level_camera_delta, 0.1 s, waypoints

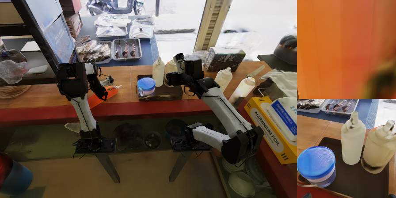R 144 524 616, -31 47 82, 93 0 36, 80. L -303 758 665, 8 99 8, 68 0 -73, 74. Camera 796, 1 76 65, 100 -1 0

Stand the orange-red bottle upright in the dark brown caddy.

R499501500499500500501 L504499501501501498494
